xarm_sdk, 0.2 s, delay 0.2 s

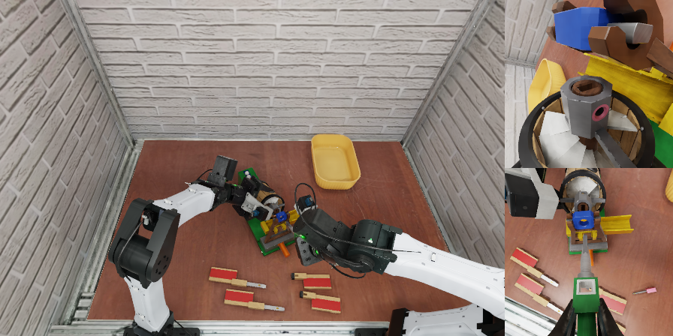R 194 -63 214, 51 25 -83, 36 -93 -6, 22. L 367 26 131, 17 -82 -55, -56 38 -74, 71. Camera -131 70 901, 63 0 -77, 0 -100 0
right.set_servo_cartesian([194.3, -62.8, 214.0, -175.9, -34.1, 18.6])
right.set_gripper_position(198)
left.set_servo_cartesian([367.5, 25.7, 130.9, -126.7, -23.2, -151.7])
left.set_gripper_position(649)

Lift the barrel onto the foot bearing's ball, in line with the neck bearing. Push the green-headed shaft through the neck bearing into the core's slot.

right.set_servo_cartesian([194.3, -62.9, 214.0, -176.0, -34.1, 18.7])
right.set_gripper_position(0)
left.set_servo_cartesian([377.6, 30.5, 125.9, -127.1, -23.8, -150.5])
left.set_gripper_position(268)
